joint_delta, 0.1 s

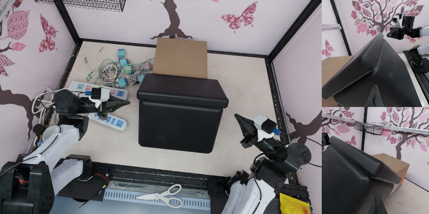R joints -36 23 17 16 -81 0, 198 -241 277, 70 72 2, 70 -69 18, 0. L joints 1 60 22 54 81 -6, 217 139 268, 16 -99 3, -97 -17 -16, 0. Camera -82 0 841, 46 3 -89, 10 -99 2

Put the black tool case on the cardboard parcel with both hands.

R508631495569511442500 L529567506520504526500
